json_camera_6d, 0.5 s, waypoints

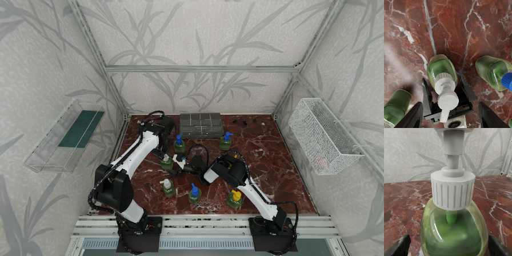R -133 208 919, -97 -17 19, 25 -75 61, 82. L -149 126 828, -7 44 90, 45 -79 42, 59. Camera 886, -1 -64 -77
{"right": {"position": [-0.133, 0.208, 0.919], "rotation": [-0.035, -0.636, -0.771, 0.255, -0.751, 0.609], "gripper": 0.082}, "left": {"position": [-0.149, 0.126, 0.828], "rotation": [-0.889, -0.435, 0.140, 0.451, -0.787, 0.421], "gripper": 0.059}}

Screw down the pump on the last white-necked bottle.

{"right": {"position": [-0.134, 0.211, 0.927], "rotation": [-0.044, -0.636, -0.770, 0.263, -0.751, 0.606], "gripper": 0.081}, "left": {"position": [-0.147, 0.148, 0.855], "rotation": [-0.882, -0.442, 0.163, 0.457, -0.723, 0.518], "gripper": 0.060}}
